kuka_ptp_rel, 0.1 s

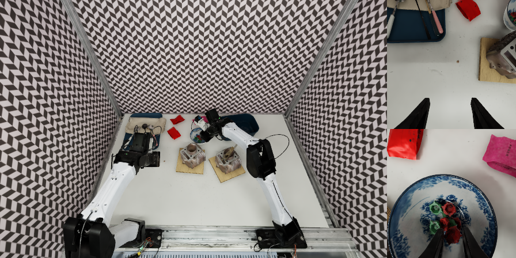R joints 28 143 125 -41 -10 -16, 520 11 52, 35 39 -85, 73 -68 -1, 22. L joints -9 69 57 -47 -3 -8, 301 265 165, 51 -4 -86, -1 -100 4, 59. Camera -115 61 899, 63 1 -78, 0 -100 -1

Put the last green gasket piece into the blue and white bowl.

R: PTP_REL {A1 -0.04, A2 -0.67, A3 0.28, A4 -0.96, A5 -0.03, A6 -0.05}
R: GRIP(36.2)
L: PTP_REL {A1 0.15, A2 -0.33, A3 -0.32, A4 -0.06, A5 -0.04, A6 0.14}
L: GRIP(59.7)
